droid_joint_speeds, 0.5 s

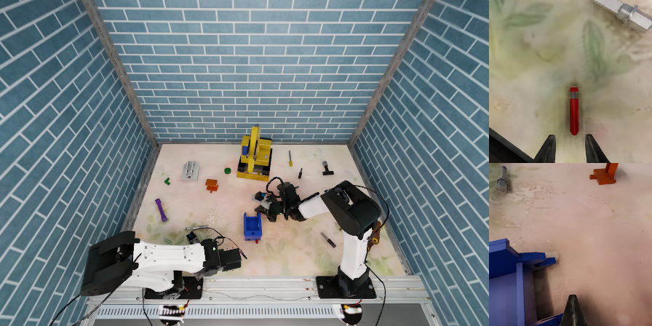R joints 32 113 44 25 -34 -29, 306 -4 18, 20 79 -58, 97 -24 0, 0. L joints -75 71 28 -57 -22 -114, 91 211 29, 33 25 -91, 60 -80 0, 29. Camera -130 62 874, 64 -1 -77, 0 -100 1

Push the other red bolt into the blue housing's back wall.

[0.00, 0.00, 0.00, 0.00, 0.00, 0.00, 1.00, 0.03, 0.06, -0.06, 0.10, -0.01, 0.02, 0.68]
